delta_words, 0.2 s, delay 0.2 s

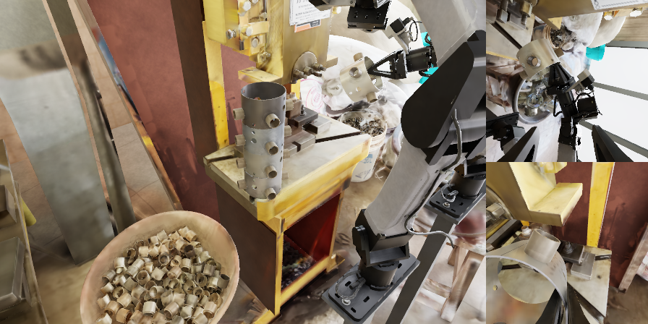R 355 318 851, -81 36 46, 52 9 85, 7. L 257 137 673, 37 55 75, 25 -84 49, 55. Camera 568, -3 59 80, 100 5 0

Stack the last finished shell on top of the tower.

R left 7 up 62 near 16 tipaway 12 ccw 2 tipleft 15 close 7 L tipaway 0 open 1
